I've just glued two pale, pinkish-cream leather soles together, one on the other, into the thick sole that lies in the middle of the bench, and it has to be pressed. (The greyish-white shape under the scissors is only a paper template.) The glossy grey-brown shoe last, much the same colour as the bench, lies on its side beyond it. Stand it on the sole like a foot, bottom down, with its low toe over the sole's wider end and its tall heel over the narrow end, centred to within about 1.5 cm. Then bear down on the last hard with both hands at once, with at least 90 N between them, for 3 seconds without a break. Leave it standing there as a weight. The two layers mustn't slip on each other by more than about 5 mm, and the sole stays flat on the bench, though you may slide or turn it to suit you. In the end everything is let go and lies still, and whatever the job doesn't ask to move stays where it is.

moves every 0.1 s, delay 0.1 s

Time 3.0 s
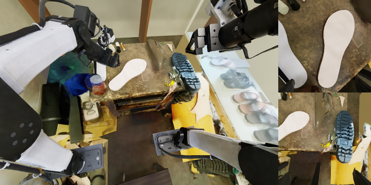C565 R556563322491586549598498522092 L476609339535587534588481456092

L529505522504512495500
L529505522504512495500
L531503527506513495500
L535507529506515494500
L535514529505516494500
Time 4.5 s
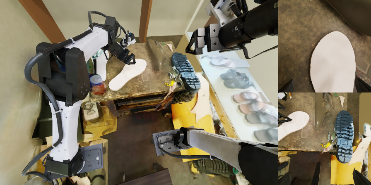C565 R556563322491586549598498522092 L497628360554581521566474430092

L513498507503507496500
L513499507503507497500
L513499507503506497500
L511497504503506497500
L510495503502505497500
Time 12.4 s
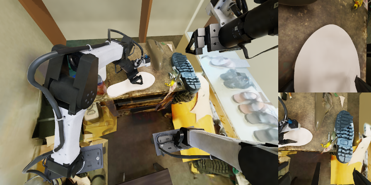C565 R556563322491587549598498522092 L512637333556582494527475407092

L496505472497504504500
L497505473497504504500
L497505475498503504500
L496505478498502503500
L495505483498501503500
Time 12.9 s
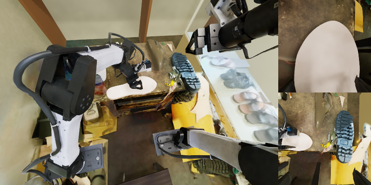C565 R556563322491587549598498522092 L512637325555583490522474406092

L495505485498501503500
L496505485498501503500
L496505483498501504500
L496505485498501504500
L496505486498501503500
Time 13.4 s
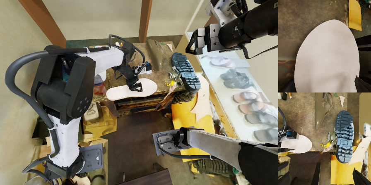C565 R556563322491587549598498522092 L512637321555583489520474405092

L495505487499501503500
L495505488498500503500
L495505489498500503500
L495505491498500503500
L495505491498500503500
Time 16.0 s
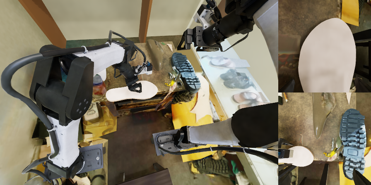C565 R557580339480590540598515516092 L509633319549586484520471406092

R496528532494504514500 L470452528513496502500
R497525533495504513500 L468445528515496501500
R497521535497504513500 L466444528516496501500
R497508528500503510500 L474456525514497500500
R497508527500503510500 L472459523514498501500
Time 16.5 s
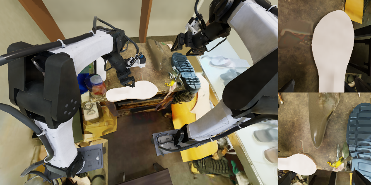C565 R557596350469590530595529509092 L499622322545589490526476406092

R498509531499504511500 L467459520512498502500
R499516536498504512500 L460454521513497502500
R499513529498504510500 L468458522514497501500
R497512526499504510500 L467459520515498501500
R495509528500504511500 L464461516514498502500
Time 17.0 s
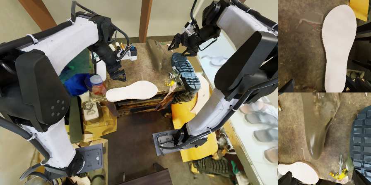C565 R557605359461589525592539503092 L488614325543590495529481406092

R494513531498504512500 L456459517514497503500
R495511524498504510500 L464462517513498503500
R492512520497504511500 L466464516513498503500
R490510518498504511500 L467467513512499502500
R489511520498504512500 L465468512512498502500
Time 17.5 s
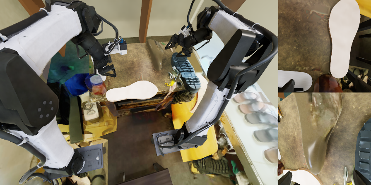C565 R555612367453586522587548497092 L476607326540592500531487406092

R490509516498504510500 L471470513512498502500
R490506515498503509500 L478471512512499502500
R489503514499503508500 L482474511511499502500
R489503513500503508500 L482475510510499502500
R490503511500502507500 L483475510509498501500
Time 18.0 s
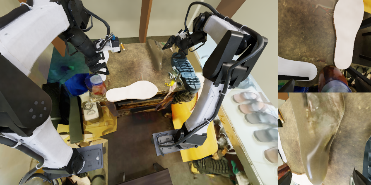C565 R552618370447582520583555490092 L469605327538592504532491406092

R490503509499502507500 L484475510509498501500
R491502508499501506500 L486476510509498501500
R490502509500501506500 L488478510509498501500
R490501510501501506500 L489478510509498501500
R489501510501501506500 L489478510509498501500
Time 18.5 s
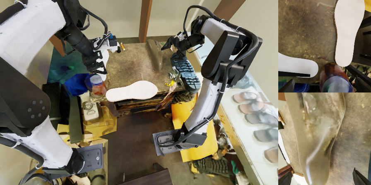C565 R551621371444580519580559487092 L468604327538592504532491406092

R490500508500500505500 L490478510509498501500
R491500507500500504500 L490478510509498500500
R492498507501499503500 L490478510509498500500
R492496506501499503500 L490478510509498500500
R492495506502499503500 L490478509509498500500
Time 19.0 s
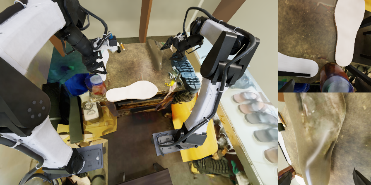C565 R551622372442579520578560485092 L467604327538593504532492406092

R492496505501499503500 L490478509509498500500
R492497505501499503500 L492481507507499500500
R492497505501499503500 L495486507506499501500
R492497505 L495488507505499500500
R492497505 L495489506505499500500
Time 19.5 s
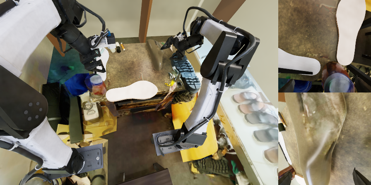C565 R551622373442579520578561485092 L466601328538592507532495405092

R492497505 L495489506505499500500
R493497504 L495489506504499500500
R495498502 L495489505504499500500
R498498501 L495489506505499500500
L495489507505499500500
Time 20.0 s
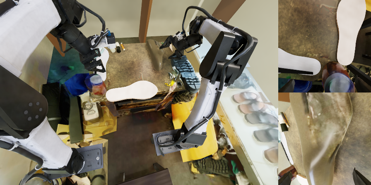C565 R549621374440578520577562487092 L466601328538592508532495405092

L495489505504499500500
L495489505504499500500
L495489506505499500500
L495489507505499500500
L495489506504499500500
L495489505504499500500
L495489506505499500500
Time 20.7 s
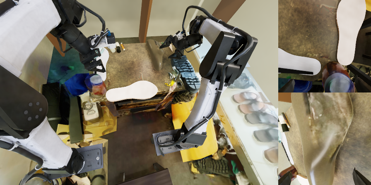C565 R549621374440577520577563487092 L466601328538592508532495405092

L495490506504499500500
L495490505504498500500
L495490506504498500500
R494505501 L495490505504498500500
R488510502500500502500 L495490505504498500500
R483516502 L495490505504499500500
R482521498498500503500 L495490504504498500500
R488521494496500502500 L495490505504498500500
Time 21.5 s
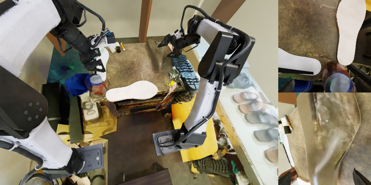C565 R545621377439576523576564490092 L466601328538592508532495405092

R490520493495501501500 L495491504503498500500
R492518495496501501500 L495491504503498500500
R491519495496500501500 L495490504504498500500
R493517494496500500500 L495490505504498500500
R494517494497500500500 L495490504503499500500
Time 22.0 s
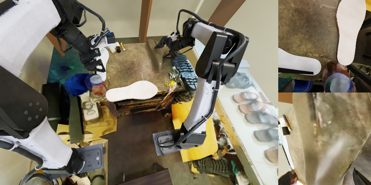C565 R542626377438576522575565489092 L466601328538592508532495405092

R494516494 L495490504503498500500
R494516494497500500500 L495490506504498500500
R495515493496500500500 L495490506504499500500
R494515494497500500500 L495490506504498500500
R494515494 L495490506504498500500
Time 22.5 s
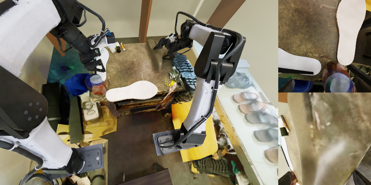C565 R540628378438575522575565488092 L466601328538592508532495405092

R494513493497499500494 L495491506504498500500
R495512493497499500494 L495491505504499500500
R495510493497499500500 L495491505504498500500
R495508493 L495491505504498500500
R495508493 L495491504503498500500
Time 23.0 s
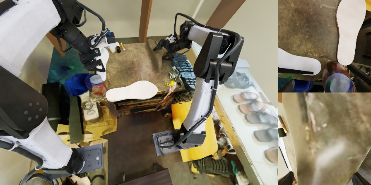C565 R540629378439576522576564488087 L466601328538592508532495405092

R495508493 L495491504503498500500
R495508493498499501491 L495491504504498500500
R495508493498499501491 L495491505504499500500
R494507493498499501495 L495491504503498500500
R494507493498499501495 L495491504503498500500
R494507493498499501495 L495491505504499500500
R494507493498499501484 L495491505504498500500
R495507493 L495491504504498500500
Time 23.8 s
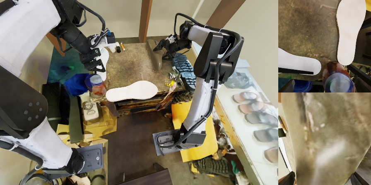C565 R540630378439576522576564487083 L466601328538592508532495405092

R495507493 L495491504503498500500
R495507493 L495491504503499500500
R495507493 L495491504503498500500
R495507493 L495490506504498500500
R495507493 L495491506504498500500
R495507493 L495491505504498500500
R495507493 L495491505504498500500
R495507493 L495491504503498500500
R495507493 L495491504503498500500
R495507493 L495491504503498500500
R495507493 L495491505504498500500
R495507493 L495491505504498500500
R495507493 L495491504503498500500
R495507493 L495491504503498500500
R495507493 L495491504503498500500
R495507493 L495491505504498500500
R495507493 L495491505504498500500
R495507493 L495491504503498500500
R495507493 L495491504503498500500
R495507493 L495491504503498500500
R495507493 L495491505504498500500
R495507493 L495491505504498500500
R495507493 L495491504503498500500
R495507493 L495491504503498500500
R495507493 L495491504504498500500
R495507493 L495491505504498500500
R495507493 L495491504503498500500
R495507493 L495491504503498500500
R495507493 L495491504503498500500
R495507493 L495491505504498500500
R495507493 L495491505504498500500
R495507493 L495491504503498500500
R495507493 L495491504503498500500
R492506491498492495490 L495491504503498500500
R489505489499486490490 L495491505504498500500
R486503490501480485490 L495491505504498500500
R484502490502477483490 L495491504503499500500
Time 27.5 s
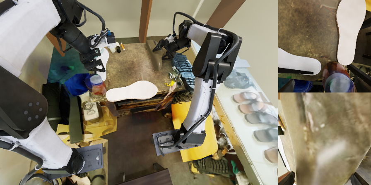C565 R539629377441579518579561490083 L466601328538592508532495405092

R485502491504475482490 L495491504503498500500
R486502491506475482490 L495491505504498500500
R487502490508474482490 L495491505504498500500
R488502489508474482490 L495491504503498500500
R488502487508473482490 L495491504503498500500
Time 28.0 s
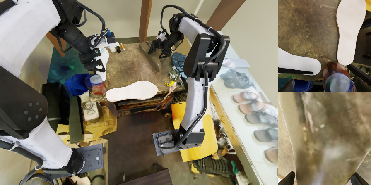C565 R533629374456589507589543514083 L466601328538592508532495405092

R489502485508473482490 L495491504504498500500
R489502483508473481490 L495491505504498500500
R489503481508473481490 L495491504503498500500
R490503480508473482490 L495491504503498500500
R490503478508473482490 L495491504503498500500
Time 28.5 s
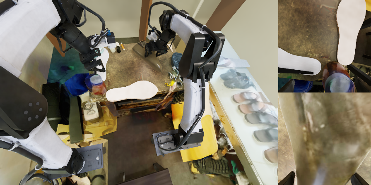C565 R528628371472596508588522543083 L466601328538592508532495405092

R490504478509473483490 L495491505504498500500
R490504477509473483490 L495491505504498500500
R490504476510473484490 L495491504503498500500
R490505476510473485490 L495491504503498500500
R491505476510473485490 L495491504503498500500
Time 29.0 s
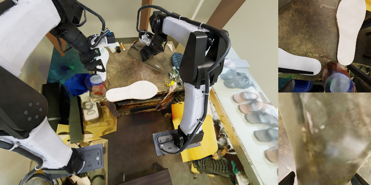C565 R524627367487597519575497566083 L466601328538592508532495405092

R491505476510473486490 L495491505504498500500
R490506476511473487490 L495491505504499500500
R490506476511473487490 L495491504503499500500
R489506475511472488490 L495491504503498500500
R489506475512472488490 L495491505504498500500
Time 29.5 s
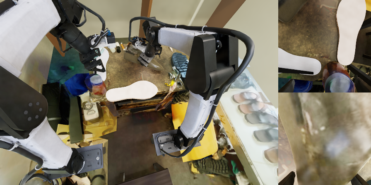C565 R520627364493593537555472579083 L466601328538592508532495405092

R489506474512472490490 L495491506504498500500
R489507474512472490490 L495491504503498500500
R489507473512472491490 L495491504503498500500
R488507473513472492490 L495491505504498500500
R489507473513473493490 L495491505504498500500
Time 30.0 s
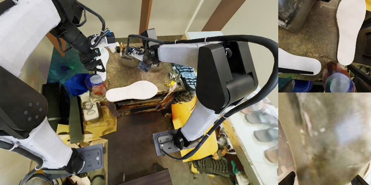C565 R517628361489581557532449580082 L466601328538592508532495405092

R489507473511474494490 L495491504503498500500
R490506475508477494490 L495491504503498500500
R490506476508478494490 L495491504503498500500
R489506476509478495490 L495491505504498500500
R490506477507479495490 L495491505504498500500
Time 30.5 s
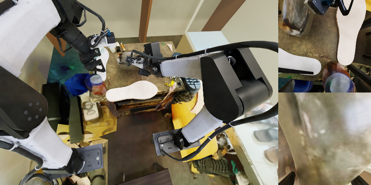C565 R515628357478569568516433573082 L466601328538592508532495405092

R491505478506481495490 L495491504503498500500
R492505480505482495490 L495491504503498500500
R494505482503486495490 L495491504503498500500
R495504484501488495490 L495491505504498500500
R497504485500490495490 L495491505504498500500
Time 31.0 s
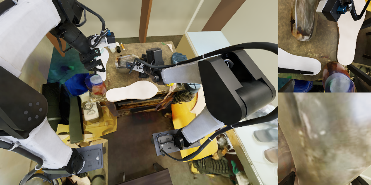C565 R513629355470563571508427568082 L466601328538592508532495405092

R497504485500491495490 L495491504503498500500
R498504486499491495490 L495491504503498500500
R498504486499492495490 L495491504503498500500
R498504486500492495490 L495491505504498500500
R498504486500492495490 L495491505504498500500
R498504486499492495490 L495491504503498500500
R498504486499492495490 L495491504503498500500
R498504486500492495490 L495491504503498500500
R498504487500492495490 L495491505504498500500
R498504486499492495490 L495491505504498500500
R498504486499492495490 L495491504503498500500
R498504486500492495490 L495491504503498500500
R498504487500492495490 L495491504503498500500
R498504486499492495490 L495491505504498500500
R498504486499492495490 L495491505504498500500
R498504487500492495490 L495491504503498500500
R498504487500492495490 L495491504503498500500
R498504486499492495490 L495491504503498500500
R498504486499492495490 L495491505504498500500
R498504487500492495490 L495491505504498500500
R498504487500492495490 L495491504503499500500
R499504486499492495490 L496491504503499500500
R499504486499492495490 L496491504504499500500
R498504487500492495490 L496492505504499500500
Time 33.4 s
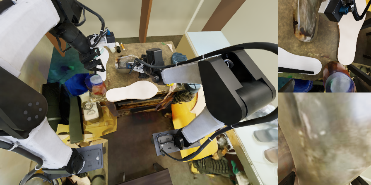C565 R512629355469563571507427568082 L466600329538592509532496405092

R498504487500492495490 L496492503503499500500
R499502493500496498490 L496493503
R500500500500500500490 L497492503503499500500
R500500500500500500514 L496492503503499500500
L496492503503499500500
R500499500500500500509 L496492503
R501498501 L497492503503499500500
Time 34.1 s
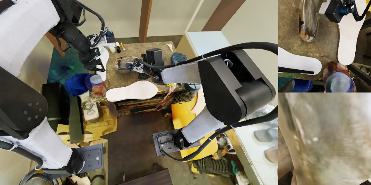C565 R512629355468563570507427568091 L466600329538592509532496405092

R502497502 L497492503503499500500
R502497502 L497493503
R505492496 L497493503
R508486490 L498494503
R511477483 L498494503
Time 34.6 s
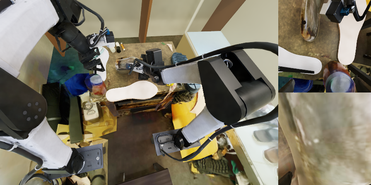C565 R512630354468564569506428570091 L465600329538592509533496406092

R513467479 L498494503
R514463478501504501500 L498494503
R515464478498506501500 L498494503
R515466481495511503496 L498494503
R515465488493515504500 L499495502
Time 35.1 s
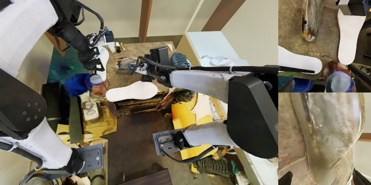C565 R516622344469569565507433574091 L465599329538592510533497406092

R513462497493519506493 L500497501
R512457503493522507495 L500499501
R512457503493524507494
R512458503493525507495
R512459502493525507493
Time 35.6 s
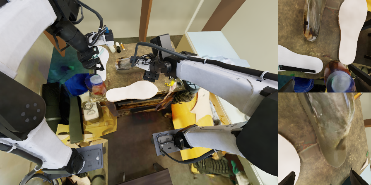C565 R520614338479583552524453585081 L465598329538592511533498406092

R513462501492525506495
R515468500491525506490
R516474499490525505491
R518481496488525505484
R520483495488525505488
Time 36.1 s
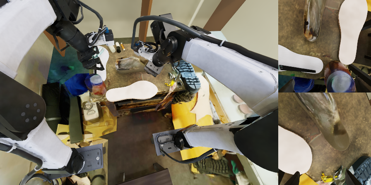C565 R523604333487591539548472583064 L465598329538592511533498406092

R521484495488525505484
R519484493488524506488
R518485492488524506483 L507506509500501501500
R518486491488524506488 L515513517499502503500
R518486491487523506483 L522521523498504503500
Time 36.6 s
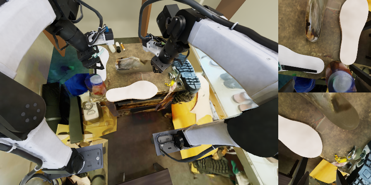C565 R530600326492598520570492570037 L465597331537592514533501406092

R517486490487523506488 L527535523494504504500
R515487492488522506484 L526538521493504504500
R513489493490519505489 L522534518494503504500
R512490495492516504494 L519528514495502503500
R509492498496512503500 L513523507494501503500
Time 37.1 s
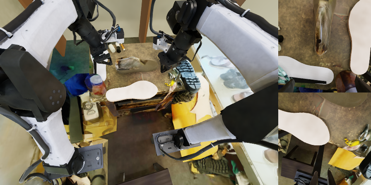C565 R535597321489599502586509551012 L473603341535593513528503404092

R509492499497510502488 L512523505494501502500
R509493498497509502488 L512524504494501502500
R510493499497509501500 L512525503493501502500
R509493499498508501500 L513525501493502502500
R509494500498507501500 L512524501493502502500
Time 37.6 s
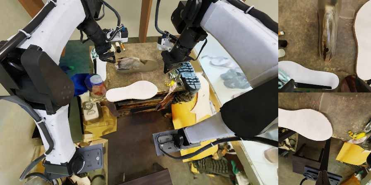C565 R536596319486599495590515541000 L476605346534593514527505404092

R509494501499506501500 L509523498493501502500
R509495501499506500500 L509523499493501502500
R509494499499506500500 L510524499493501502500
R509494500499506500500 L510524499493501502500
R508495501500505500500 L509523497493501502500
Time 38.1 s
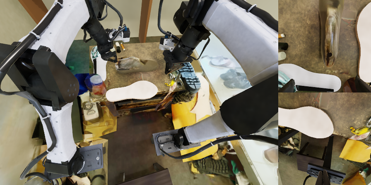C565 R537595317484598492592518535000 L477606348533593514525505403092

R507495502501503500500 L507521495493501502500
R507496502 L507520495493501502500
R507496502 L507520495493501502500
R507496502 L507521495493501502500
R507496502 L506521495493500501500
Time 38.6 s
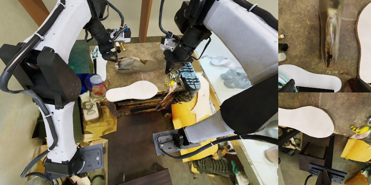C565 R537595317483598491592519534000 L478606348532594513525505403092

R507496502 L506521494493500501500
R506496502 L506521494493501501500
R504497501 L506522493493501501500
R503498501 L506522493493501501500
R503499500 L506522493493500501500
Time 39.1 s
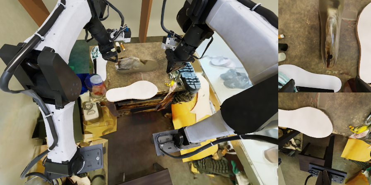C565 R538594318483598492593519532000 L478606348532594513525505403092

R503499500 L506522493493500501500
R502499500 L506522492493501501500
R502499500 L506522492492501501500
R502499500 L506521492493501501500
R502499500 L506521493493501501500
R502499500 L506521492493501501500
R502499500 L506521492493501501500
R502499500 L506521492493501501500
R502499500 L506521492493501501500
R502499500 L506521492493501501500
R502499500 L505519494494500501500
L504515496495500501500
L501511498496500501500
L500508499
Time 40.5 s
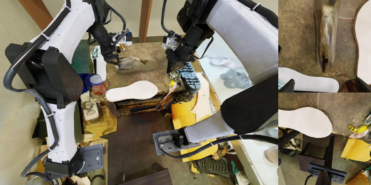C565 R539594318483598492593519532000 L479610346532594509524501403092

L500505500
L500502501
hold
hold
hold
hold
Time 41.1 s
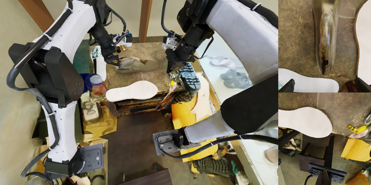C565 R539594318483598492593519532000 L479611346532595507524499403092

hold
hold
hold
hold
hold
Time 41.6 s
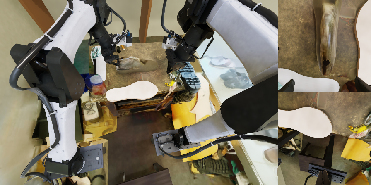C565 R539594318483598492593519532000 L479611347531595507524499403092

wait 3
L508512501499500504500
L517524503498500508500
L522533503497500510493
L520536503497499511493
L511531504498498509494
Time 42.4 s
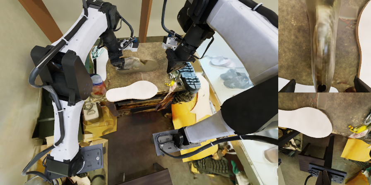C565 R539594318483598493593519532000 L486619346524597503522497403087

L506526506499498507500
L502522506500498505500
L501522504500498503500
L500520501499499502494
L499522495496499502494
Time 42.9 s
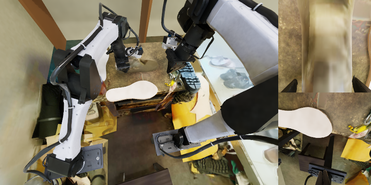C565 R539594318483598493593519532000 L489629347517598502524497403082

L499521495496499502500
L499519495497500501500
L499517495497500501486
L500517493496500500486
L500516492495500500493
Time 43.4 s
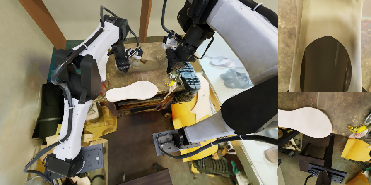C565 R539594318483598493593519532000 L489631348516599502525498403068

L500516492495500500500
L501516492495500500500
L500516492495500500500
L501516492495500500483
L501516492495501500483
